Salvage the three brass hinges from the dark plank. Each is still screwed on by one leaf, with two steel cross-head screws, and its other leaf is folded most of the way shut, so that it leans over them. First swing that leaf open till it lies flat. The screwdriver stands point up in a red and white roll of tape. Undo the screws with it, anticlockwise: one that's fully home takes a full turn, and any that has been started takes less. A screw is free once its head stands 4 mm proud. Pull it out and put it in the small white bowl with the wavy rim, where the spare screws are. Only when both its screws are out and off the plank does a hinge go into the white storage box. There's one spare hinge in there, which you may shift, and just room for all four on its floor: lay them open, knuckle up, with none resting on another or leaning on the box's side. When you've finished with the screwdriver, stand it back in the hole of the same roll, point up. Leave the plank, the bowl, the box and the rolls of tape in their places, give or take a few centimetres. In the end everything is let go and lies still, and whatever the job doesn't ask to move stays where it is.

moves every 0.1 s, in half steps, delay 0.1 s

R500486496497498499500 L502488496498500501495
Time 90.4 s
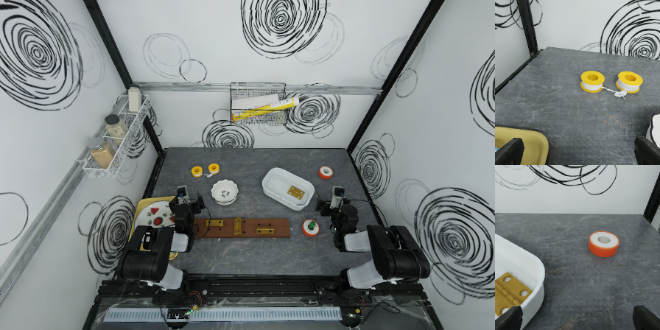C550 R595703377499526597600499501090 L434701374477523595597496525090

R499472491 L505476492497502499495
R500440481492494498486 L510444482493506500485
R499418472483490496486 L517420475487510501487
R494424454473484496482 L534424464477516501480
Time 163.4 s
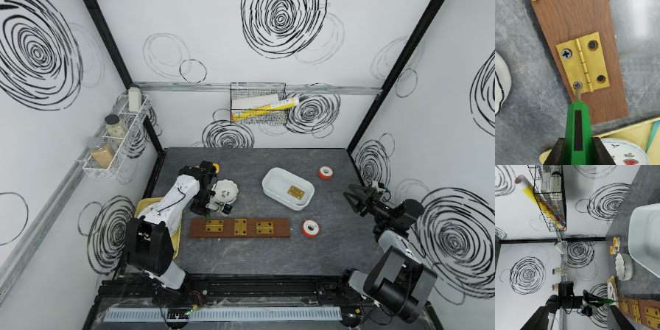C550 R597664359428500570499600499049 L461698348499600501473501404021

L501512497
L500512496
L500512496
L500512496
L500512496
L500512496
L500512496
L498512497
L497510499497500499490
L497510502500498500490
L496510500500452500490
L497510499500406500490
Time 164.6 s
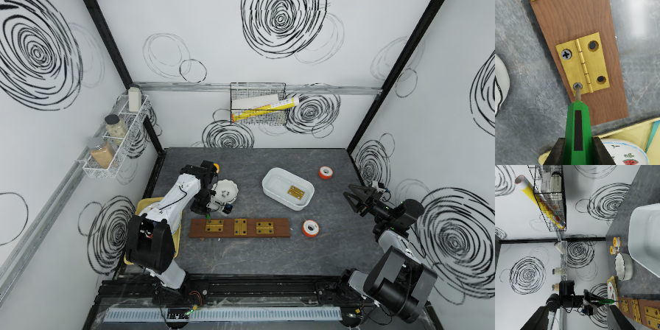C550 R597664359428500570499600499049 L461698349499600500475500403021

L497510499500368500490
L498510497502350499490
L498510497502340499490
L498510497502336499490
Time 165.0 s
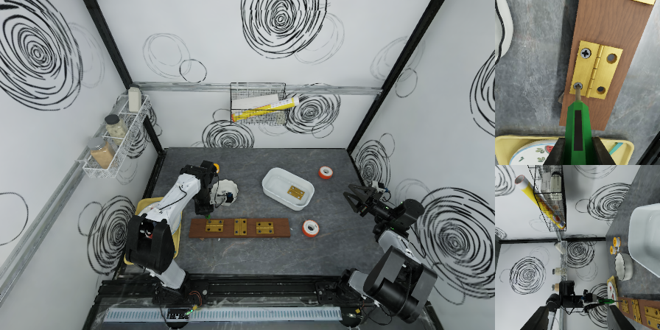C550 R597664359428500570499600499049 L460698349498600500531500405021

L501510497502332499490
L501510497502332499490
L501510497502330499490
L501512497502330499490
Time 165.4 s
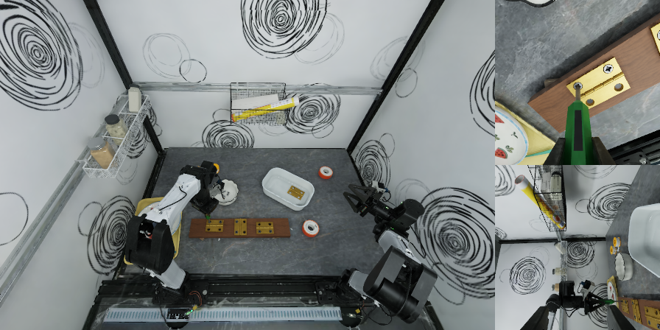C550 R597664359428500570499600499049 L460698348497600498589501455021

L501512497502330499490
L501512497501332502490
L501512497501332502490
L502512499501332502490
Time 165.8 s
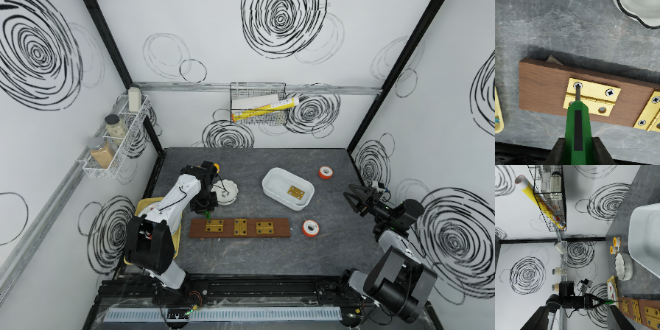C550 R597664359428500570499600499049 L460698348498600497594503534021

L501512502501332502490
L501512502501332502490
L499512503500330500490
L499514503500330500490
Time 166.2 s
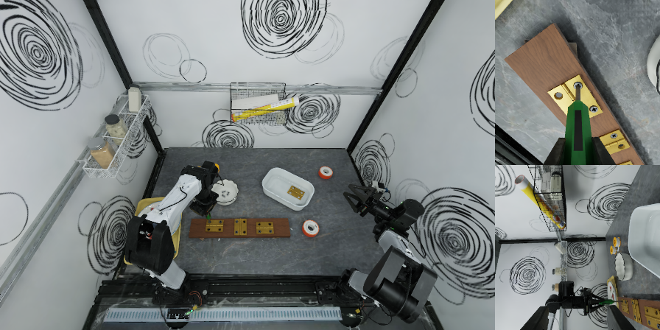C550 R597664359428500570499600499049 L460698347500600497541503591021

L499514503500376500490
L499514503500422500490
L498514501498460501490
L498514501498480501490
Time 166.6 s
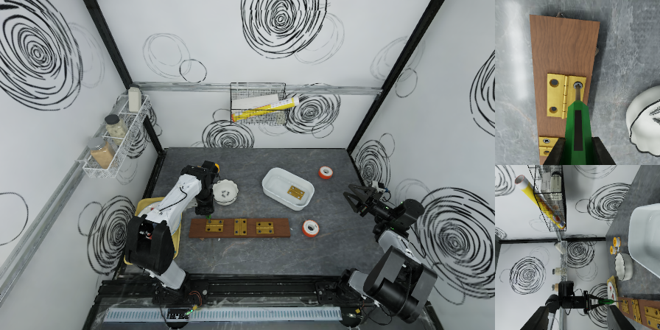C550 R597664359428500570499600499049 L461698347501600498485502599021

L498514501498490501490
L498514501
L498514501
L498514501
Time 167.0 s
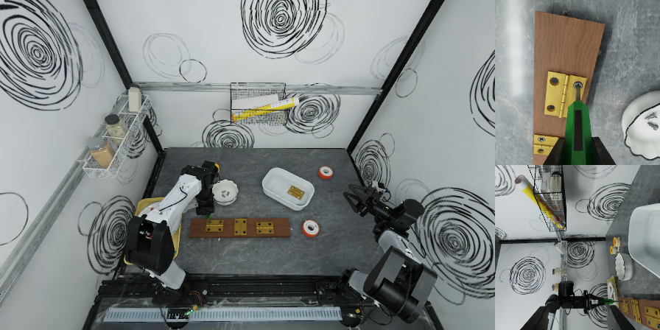C550 R597664359428500570499600499049 L461698347501600498479502598021

L498486501
L498460501
L498460501
L496468498
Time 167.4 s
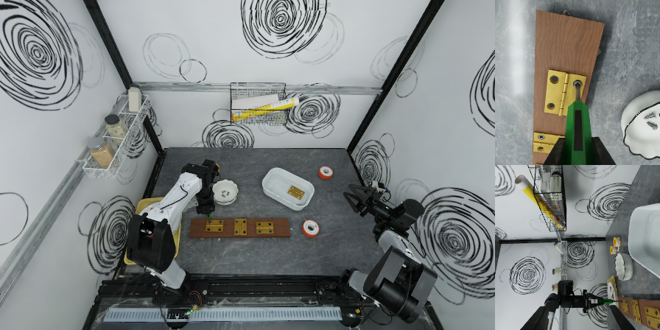C550 R597664359428500570499600499049 L461696348501600497479503598021

L492484488499546503490
L491492487499592503490
L492492491501630502490
L492492491501652502490
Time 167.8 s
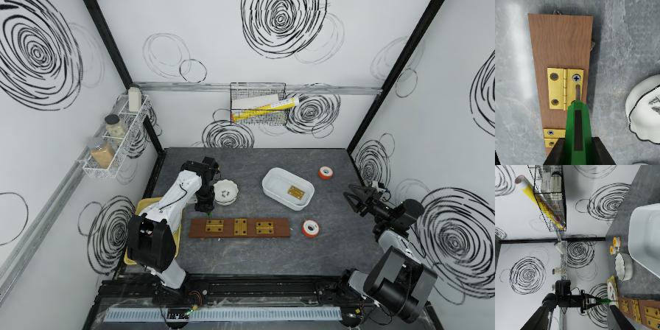C550 R597664359428500570499600499049 L462694348502600497501503600021

L492492491502662503490
L489492490504666502490
L490492492504670502490
L487492491504670502490
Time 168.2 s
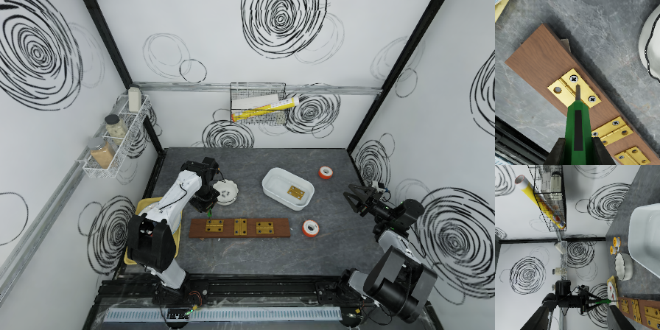C550 R597664359428500570499600499049 L461694348501600496568503573021

L487492491504672502490
L486492493504672502490
L484492494506672501490
L484492494506670501490
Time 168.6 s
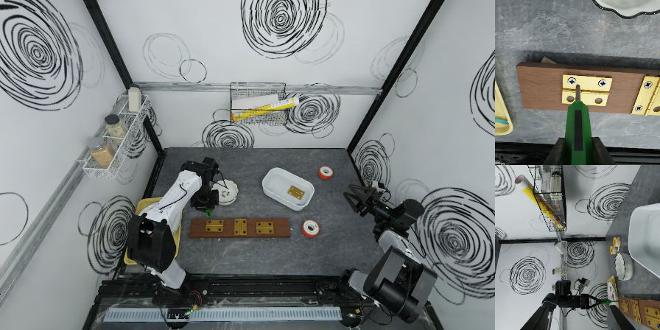C550 R597664359428500570499600499049 L462694348499600496600501500021

L485492495506670501490
L484490498506670501490
L483490499506670501490
L484490501507670500490
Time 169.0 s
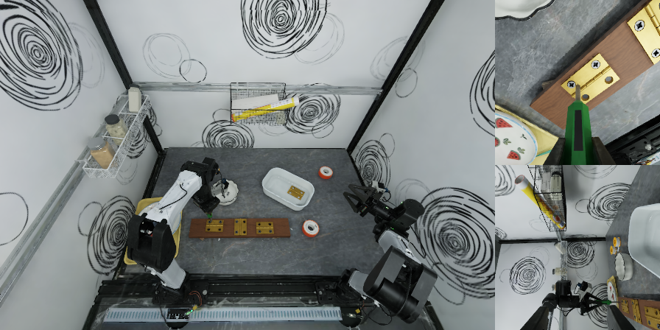C550 R597664359428500570499600499049 L462694348499600497569498428021

L483496499512622500490
L482500497517576501490
L482502497519538500490
L486492504519518500490
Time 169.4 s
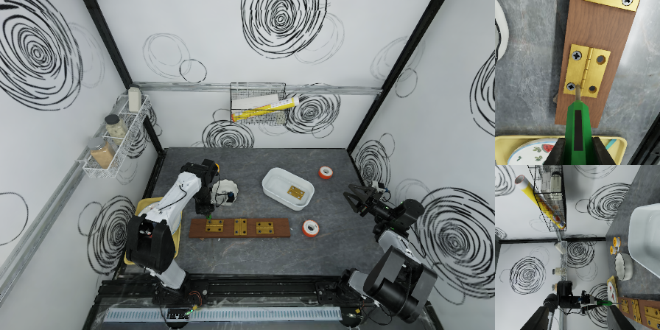C550 R597664359428500570499600499049 L462696347499600497519498402021

L487486513516510499490
L487488513514504500490
L488490510512502500490
L488490510510502501490
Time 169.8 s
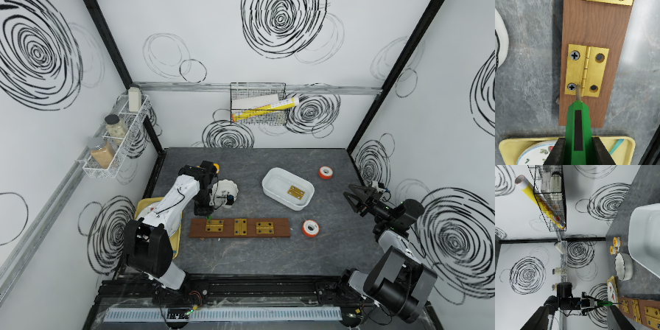C550 R597664359428500570499600499049 L462696347500600501513500401021

L488490508510500501490
L488490508510500501490
L488490508510500501490
L487490506510500501490
L487490506510500501490
L488490508510500501490
L487490506510500501490
L487490506510500501490
L488490508510500501490
L487490506510500501490
L487490506510500501490
L487490506510500501490
L487490506510500501490
L487490506510500501490
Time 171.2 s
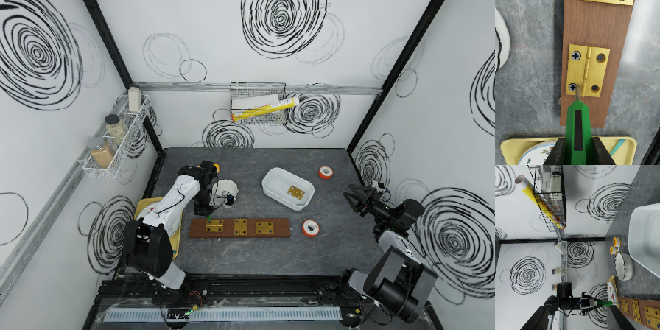C550 R597664359428500570499600499049 L462695347500600501513501401021

L489490505508500502490
L493492504506500501490
L498496504
hold
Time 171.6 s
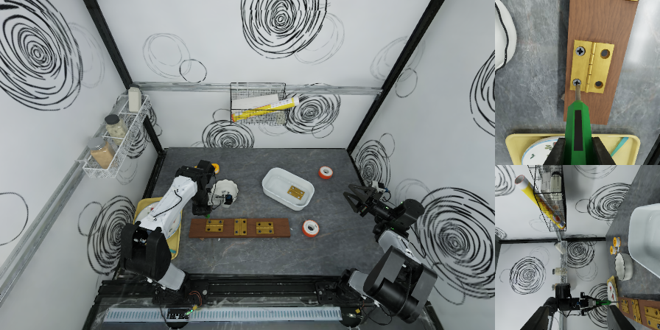C550 R597664359428500570499600499049 L460694347500600504513504401021

hold
L497504507500502500490
L498508511498506501490
L496510512497506502490
L499510510497506502490
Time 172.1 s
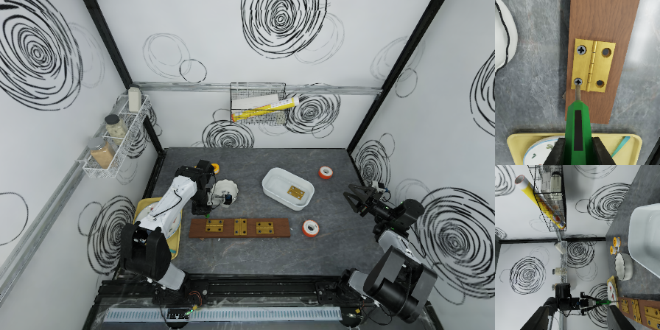C550 R597664359428500570499600499049 L460694348500600505511505401021

L499508510
L501504509
L501504509
L501504509
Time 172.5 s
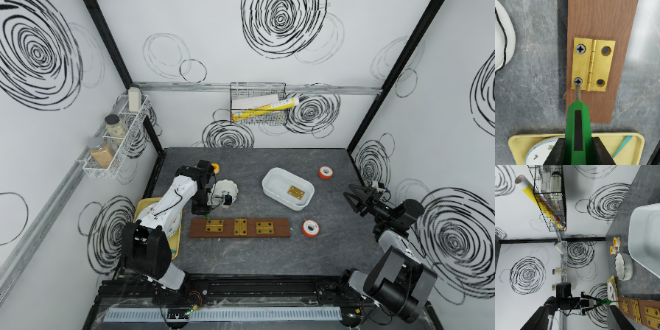C550 R597664359428500570499600499049 L460695348500600504509504401021

L501504509
L501504509
L501504509
L501502509
L502498506
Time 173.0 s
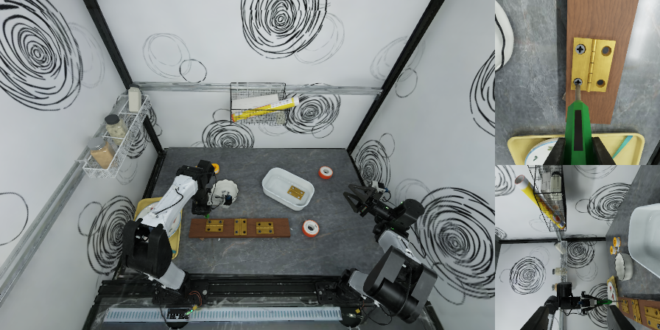C550 R597664359428500570499600499049 L460696348499600503509503400021

L500496504
L499496503
L499496503
L501496502
L502496503
L502496503
L502496503
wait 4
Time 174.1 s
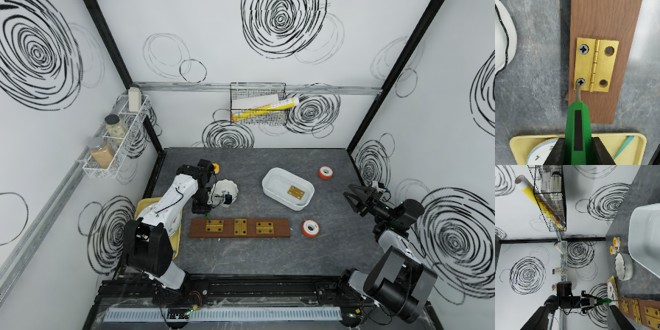C550 R597664359428500570499600499049 L460695349499600503509503400021

hold
L502504496
L505506492497502499490
L505506492
L503506493
L503506493
L503506493
L503506493
L503506493
L503506493
L503506493
L503506493
L501506494
L501506494
L502504496
L502502496
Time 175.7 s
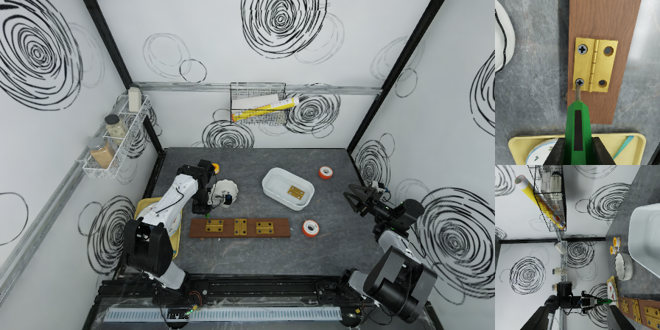C550 R597664359428500570499600499049 L460696349499600503509503400021

hold
hold
hold
hold
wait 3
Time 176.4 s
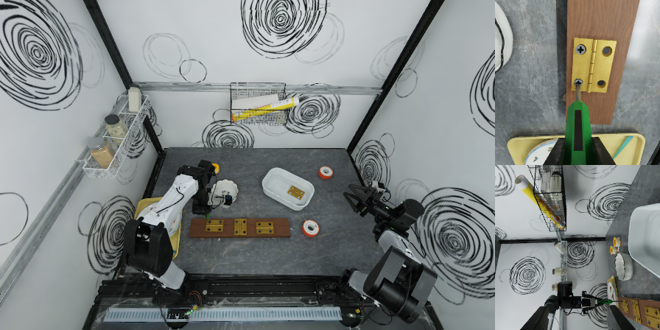C550 R597664359428500570499600499049 L460696348499600502509502400021

hold
L503500498
L505500497
L503498498
L503498501
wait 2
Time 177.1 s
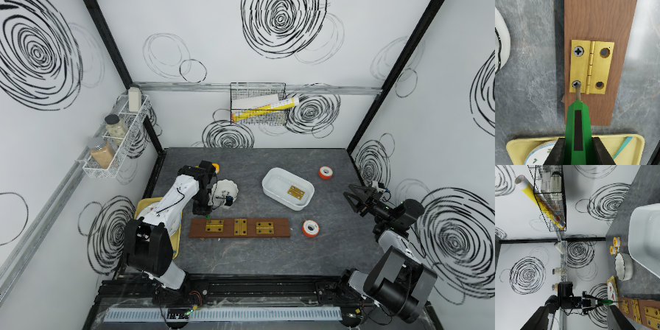C550 R597664359428500570499600499049 L460697348499600502508502400021

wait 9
L499498503
L498500504500498500490
L498502504
L498504504498498501490
L499510506497500502490
L499514506492500503490
L498516504492500503490
L498512504494500502490
L497510502
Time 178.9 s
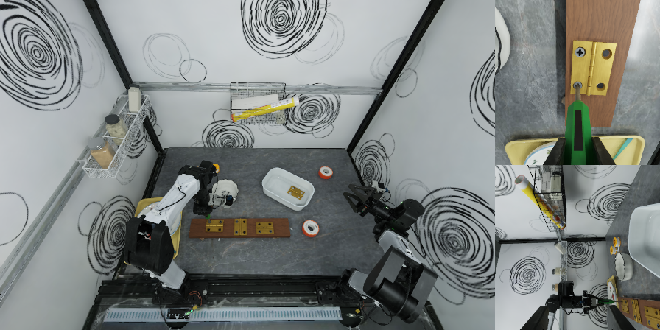C550 R597664359428500570499600499049 L460697349499600501509501400021

L498508501
L498508501
L498508501
L498508501
L498508501
L498508501
L498506501
L498508501
L498510501500500500490
L498510501500452500490
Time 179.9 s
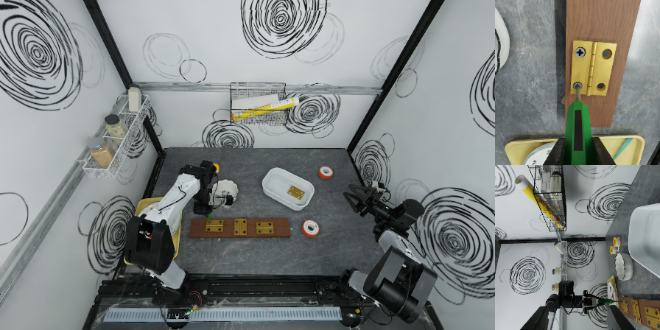C550 R597664359428500570499600499049 L460698349499600500509500400021

L499510498500406500490
L498510497500368500490
L500510496500346500490
L500510496500336500490
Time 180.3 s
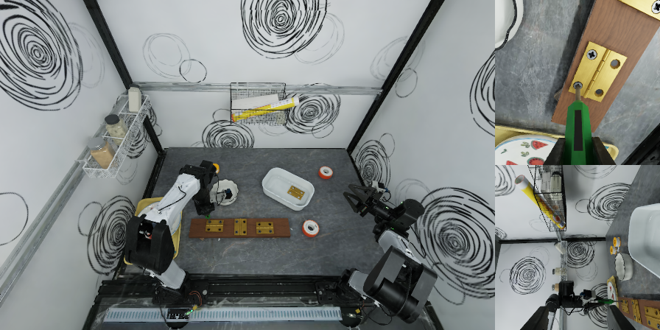C550 R597664359428500570499600499049 L460698349498600500547501412021

L498510494500332500490
L500510496498330501490
L500510496498328501490
L500510496499328503490
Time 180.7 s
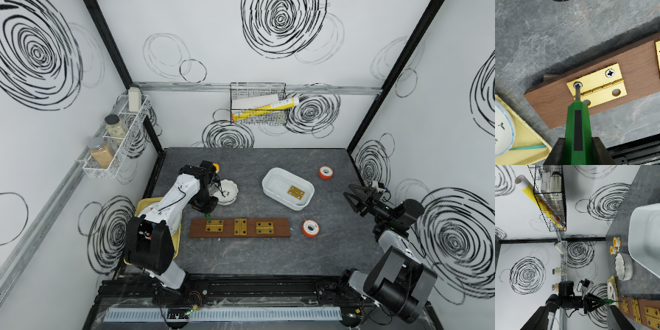C550 R597664359428500570499600499049 L460697348498600498596501472021

L501510497499328503490
L501512497499328503490
L499512498499328503490
L500512500499330503490
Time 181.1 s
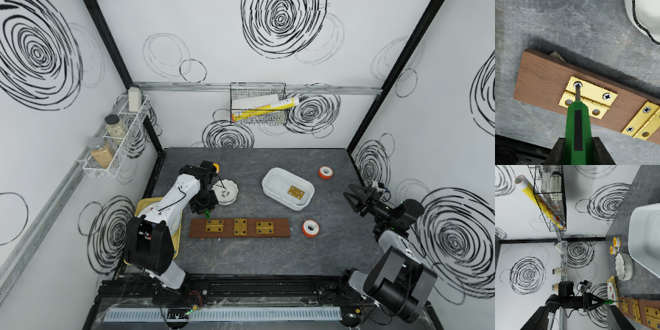C550 R597664359428500570499600499049 L460697348500600497586502551021

L500512500498330504490
L500512500498330504490
L498512501498328504490
L498512501498376504490
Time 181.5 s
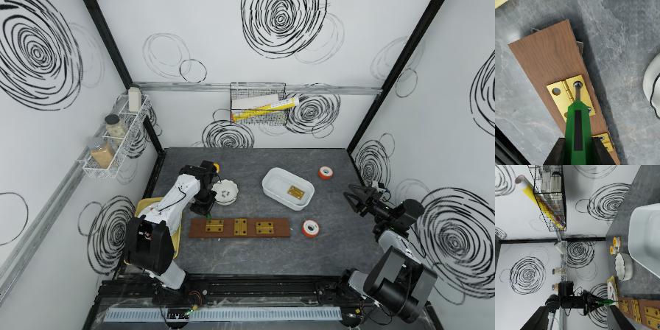C550 R597664359428500570499600499049 L460697347502600497522502598021

L498512501498422504490
L499512503499460506490
L498512501499480506490
L498512501499490506490
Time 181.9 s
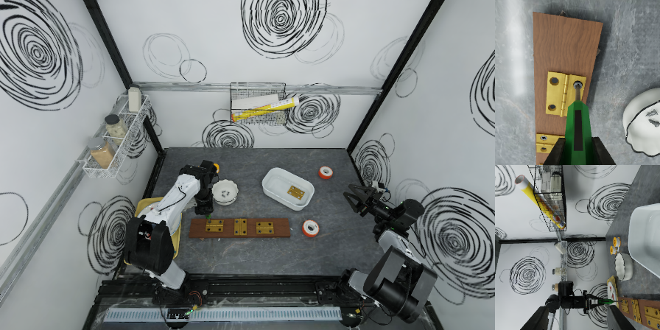C550 R597664359428500570499600499049 L460697347502600498481502598021

L498512501499494506490
L498512501
L498514501
L498514501
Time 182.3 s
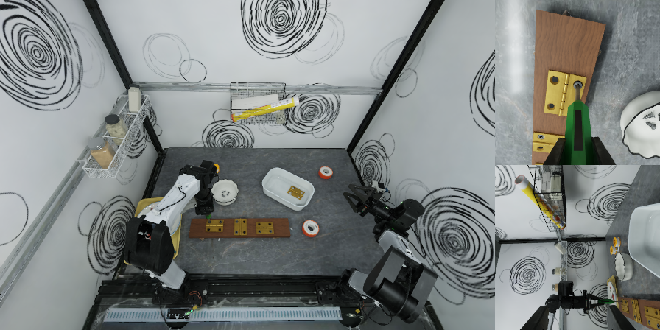C550 R597664359428500570499600499049 L461697347502600498478502598021

L498482501
L498450501
L498450501
L496460498
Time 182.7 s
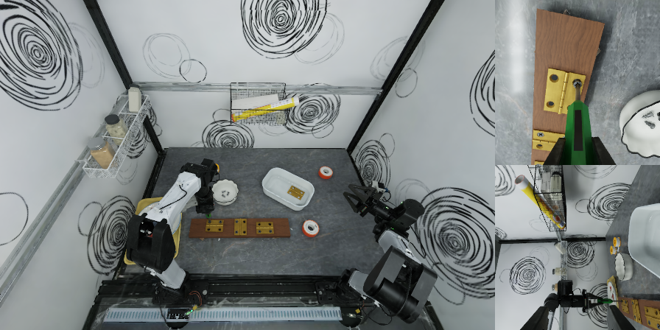C550 R597664359428500570499600499049 L461695349503600498478503597021

L491482482497546507490
L489490479495592508490
L490490480499628506490
L489490483499648506490
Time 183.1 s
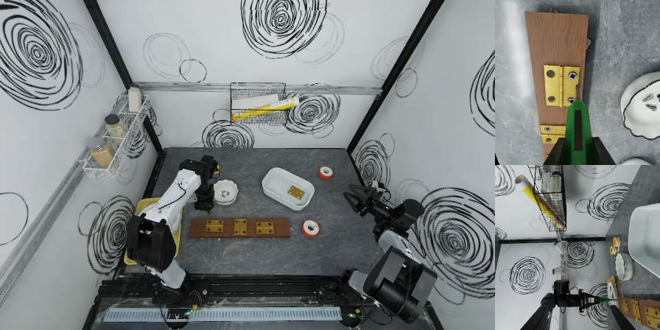C550 R597664359428500570499600499049 L462692349503600498499502600021

L489490483502658506490
L487490484502664506490
L485490484502666506490
L485490484502666506490
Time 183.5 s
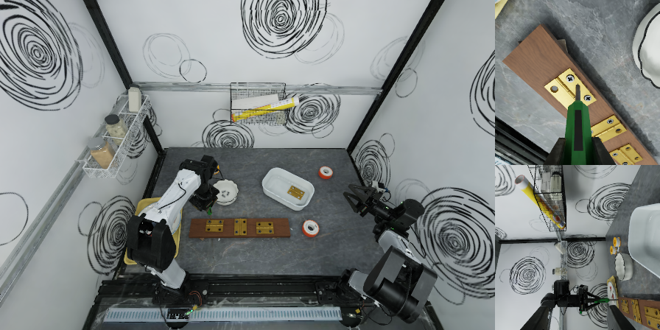C550 R597664359428500570499600499049 L462692349502600497567501575021

L485490484502666506490
L483490485503668505490
L484490486503668505490
L482490488503668505490
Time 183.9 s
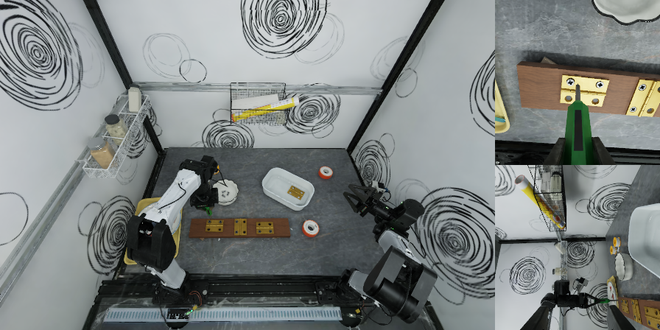C550 R597664359428500570499600499049 L462692349501600497600499505021

L484490489503666505490
L482490490505666504490
L481490493505666504490
L480490494506666506490
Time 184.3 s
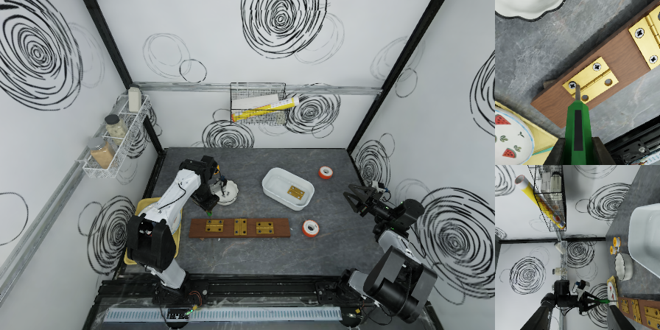C550 R597664359428500570499600499049 L462692349501600498573498432021

L505490497506628506490
L525490498504590507490
L525490498504552507490
L530490502503536505490
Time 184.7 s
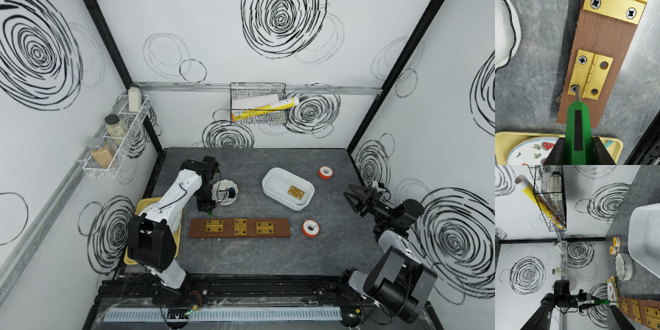C550 R597664359428500570499600499049 L465692349501600499523498403021

L524488504505524504490
L523486506505518504490
L522486505505514504490
L518486505505512504490
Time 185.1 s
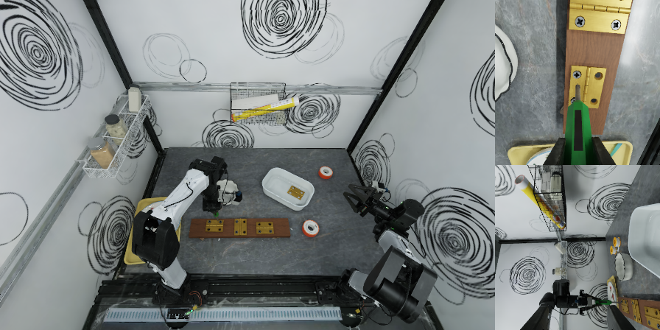C550 R597664359428500570499600499049 L470693349501600498511498401021

L507488503503508505490
L497492499507506503490
L492498495511504502490
L491502494513502501490
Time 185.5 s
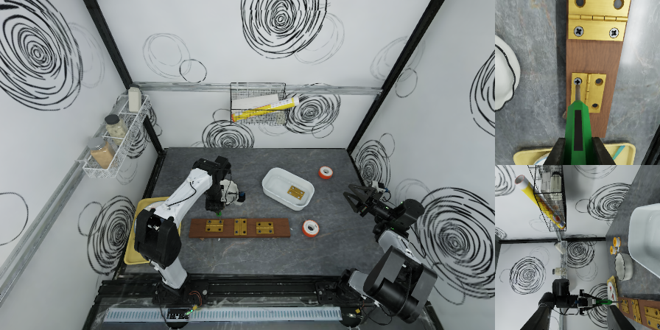C550 R597664359428500570499600499049 L473693349501600499508499400021

L490502492514502500490
L492490498516502499490
L494484502516502499490
L495482503513502501490
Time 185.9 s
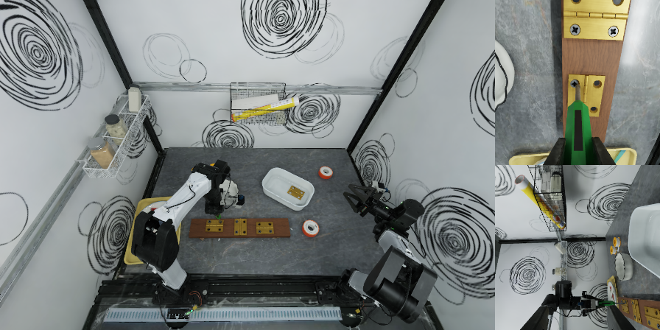C550 R597664359428500570499600499049 L472695348501600500508500400021

L494484502511502502490
L493486500509502503490
L492486498508502502490
L492486498508502502490
L492486498508502502490
L492486498508502502490
L491486497508502502490
L491486497508502502490
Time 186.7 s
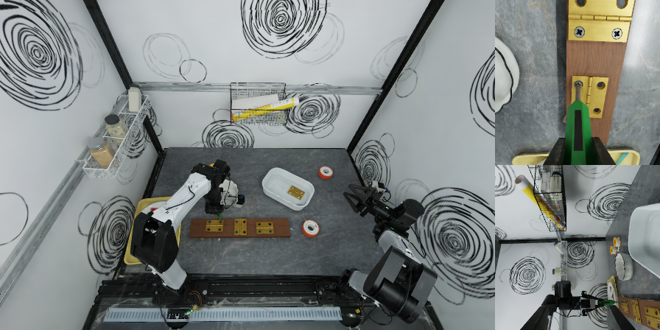C550 R597664359428500570499600499049 L472695349502600502508502400021

L492486498507502503490
L493488500507502503490
L493490500505502504490
L493490500505502504490
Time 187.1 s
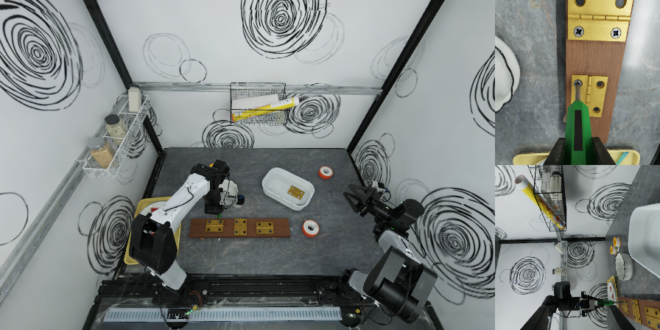C550 R597664359428500570499600499049 L472695348502600503507503400021

L493490500507502503490
L493490500507502503490
L493490500507502503490
L494490499505502504490
L494490499505502504490
L494490499
L496492498
L496492498
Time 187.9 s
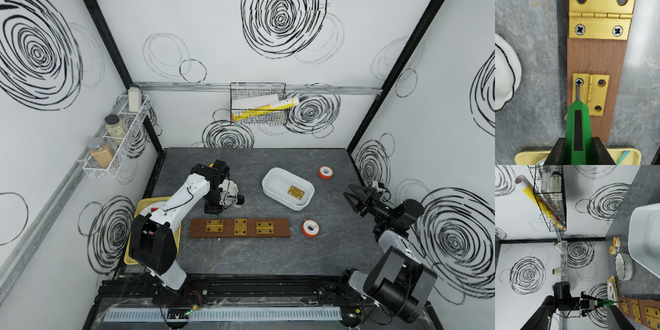C550 R597664359428500570499600499049 L472694349501600504507504400021

L496492498
L496492498
L496498498501500502490
L497504499499498503490
L497512499495498503490
L497512499495498503490
L499512498495498503490
L499512498495498503490
L499512498495498503490
L499512498
L500512500
L500512500
L499510498
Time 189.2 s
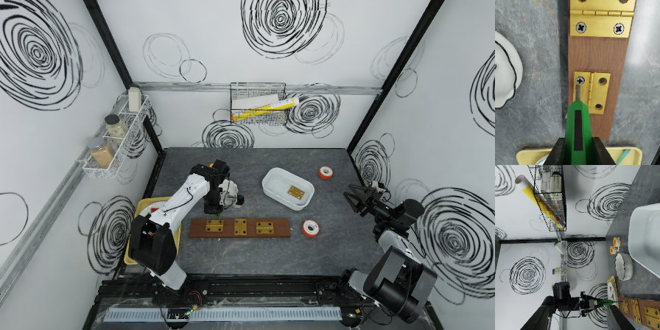C550 R597664359428500570499600499049 L471694349500600504507504400021

L499506498
L499506498
L499506498
L499506498
L499506498
L499506498
L499506498
L499504498
hold
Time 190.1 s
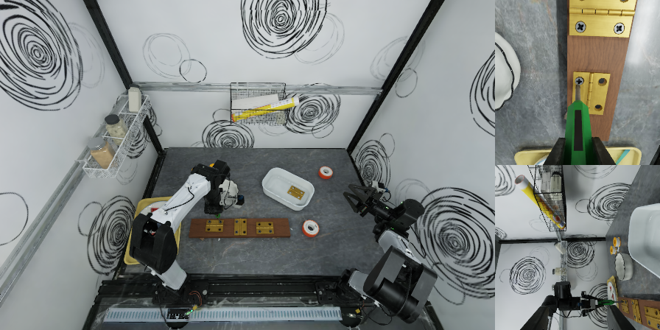C550 R597664359428500570499600499049 L471695349500600503507503400021

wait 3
L503500498
L508502497
L506502498
L504502500
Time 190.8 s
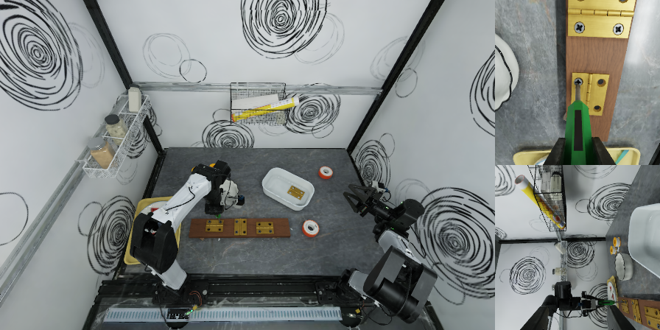C550 R597664359428500570499600499049 L472696348499600503507503400021

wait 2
L502502503
L502502503
L503504505498500501490
L503504505
